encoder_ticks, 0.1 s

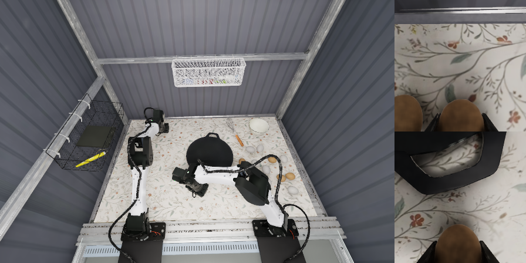R joints 66 124 92 -61 10 98, 186 43 26, 13 -12 -98, -52 -85 3, 41. L joints -2 147 120 -28 -2 -1, 627 284 22, 58 1 -81, 0 -100 -1, 41. Camera -132 45 890, 64 0 -77, -2 -100 -2
2802,3462,3090,1355,2159,3160,41,2021,3721,3418,1731,2023,2032,41

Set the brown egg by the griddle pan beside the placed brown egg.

2806,3461,3090,1366,2160,3151,37,2022,3727,3426,1734,2036,2031,37
